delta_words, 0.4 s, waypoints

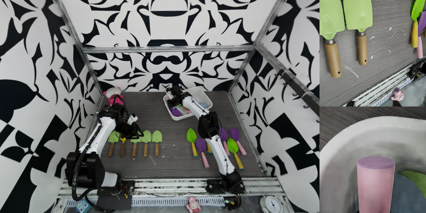R 87 836 699, -26 84 48, 88 0 48, 22. L -117 712 354, 64 77 -1, 77 -64 1, 37. Camera 884, 0 78 63, 100 0 0

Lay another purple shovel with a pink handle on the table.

R left 2 up 96 away 4 tipaway 7 tipleft 3 close 22 L right 0 tipaway 0 open 1
